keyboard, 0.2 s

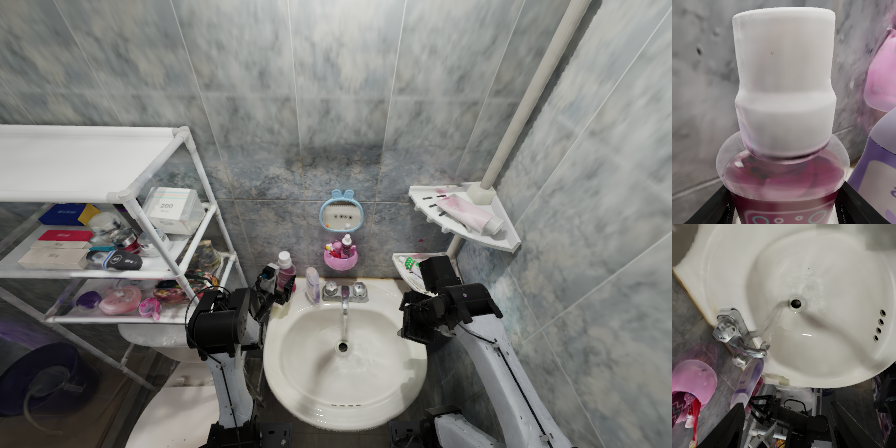R 180 647 298, -29 92 26, -21 21 -96, 60. L -163 765 516, 42 7 90, 90 5 -43, 67. Camera 867, 1 71 71, 100 -2 0

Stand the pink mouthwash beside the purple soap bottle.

L> f5 w1 x40
